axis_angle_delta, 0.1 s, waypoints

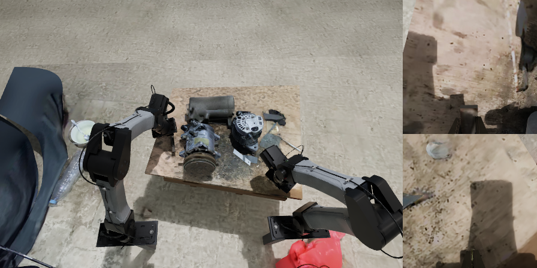R 178 -277 17, 21 -25 -95, -75 -66 0, 3. L 403 166 42, 28 -23 -93, 11 -96 27, 14. Camera -122 48 901, 51 -2 -86, -4 -100 0

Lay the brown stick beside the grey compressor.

right position: 0.0 -0.4 -0.1; rotation: -0.76 0.10 -0.64 1.3; gripper: 0.1
left position: -2.6 -0.5 -0.9; rotation: -0.24 0.32 -0.92 4.5; gripper: 0.8
